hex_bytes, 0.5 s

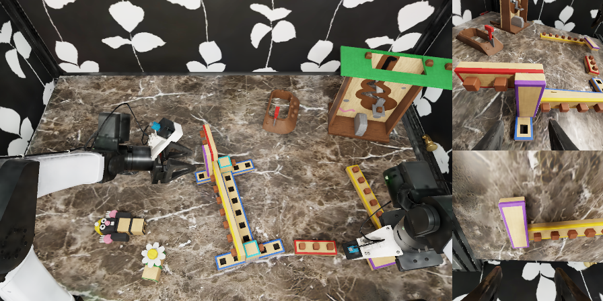R 353 610 155, 32 94 10, -13 -6 99, 57. L -95 615 356, 91 37 17, 24 -15 -96, 48. Camera 712, -1 85 53, 100 1 0

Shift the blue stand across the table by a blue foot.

84A7E98AF7F07F27A8600800800800800800800768
